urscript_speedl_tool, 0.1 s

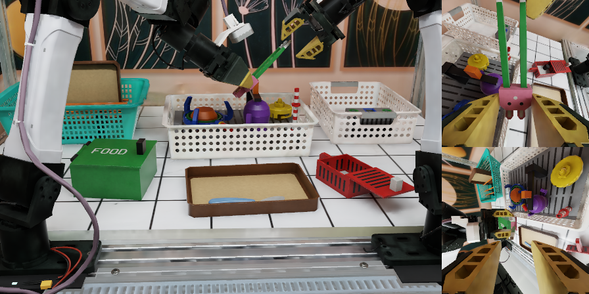R 148 156 961, -73 68 9, 68 73 -1, 43. L 47 231 945, 79 60 9, 25 -19 -95, 42. Camera 403, 0 37 93, 100 0 0

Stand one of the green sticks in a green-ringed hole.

speedl(in_tool([0.003, 0.000, 0.034, 0.03, 0.00, -0.01]), a=5) # right
rq_move(135) # right
speedl(in_tool([0.000, 0.000, 0.000, 0.00, 0.00, 0.00]), a=5) # left
rq_move(171) # left
